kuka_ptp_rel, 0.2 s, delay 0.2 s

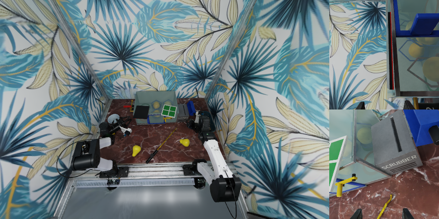R joints 1 54 43 -26 -13 27, 312 -266 207, 77 24 -60, -11 -86 -49, 43. L joints 10 85 23 64 58 89, 348 215 201, 65 -76 0, 0 0 -100, 43. Camera -105 -34 923, 60 -4 -80, -3 -100 3

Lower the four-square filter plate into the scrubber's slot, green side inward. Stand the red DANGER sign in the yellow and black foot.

R: PTP_REL {A1 0.89, A2 -0.18, A3 -4.73, A4 8.86, A5 -2.37, A6 9.06}
R: GRIP(44.5)
L: PTP_REL {A1 -0.36, A2 -0.10, A3 -0.45, A4 1.01, A5 -0.32, A6 -0.44}
L: GRIP(43.6)
